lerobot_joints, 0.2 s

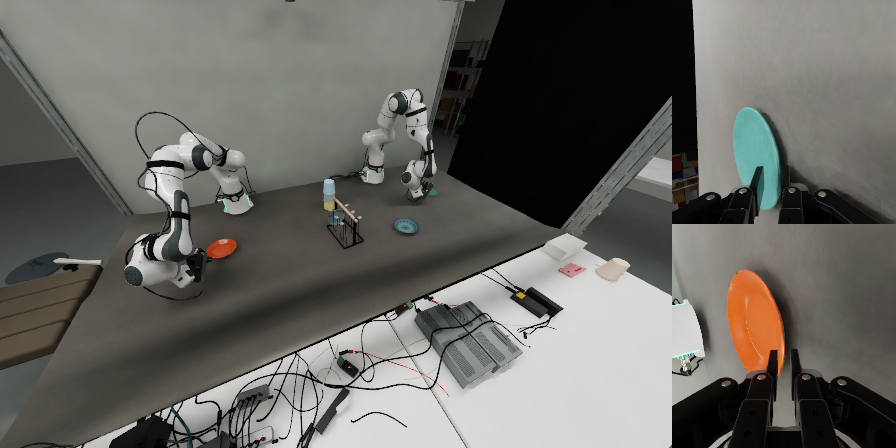R joints -21 52 -3 -79 8 81 -84, 458 -680 49, -68 39 -62, 53 -32 -78, 13. L joints 3 24 9 -146 77 129 -76, 323 770 20, -21 77 -60, 15 -58 -80, 19. Camera 1357 -377 828, -73 30 -62, 39 92 0
{"right_j1.pos": -21.2, "right_j2.pos": 52.4, "right_j3.pos": -2.8, "right_j4.pos": -79.4, "right_j5.pos": 8.0, "right_j6.pos": 80.5, "right_j7.pos": -84.5, "right_grip.pos": 15, "left_j1.pos": 3.5, "left_j2.pos": 24.2, "left_j3.pos": 8.7, "left_j4.pos": -145.7, "left_j5.pos": 77.4, "left_j6.pos": 129.0, "left_j7.pos": -76.2, "left_grip.pos": 22}

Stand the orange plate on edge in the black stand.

{"right_j1.pos": -21.2, "right_j2.pos": 52.4, "right_j3.pos": -2.8, "right_j4.pos": -79.4, "right_j5.pos": 8.0, "right_j6.pos": 80.5, "right_j7.pos": -84.5, "right_grip.pos": 26, "left_j1.pos": 3.5, "left_j2.pos": 24.2, "left_j3.pos": 8.7, "left_j4.pos": -145.7, "left_j5.pos": 77.4, "left_j6.pos": 129.0, "left_j7.pos": -76.2, "left_grip.pos": 0}
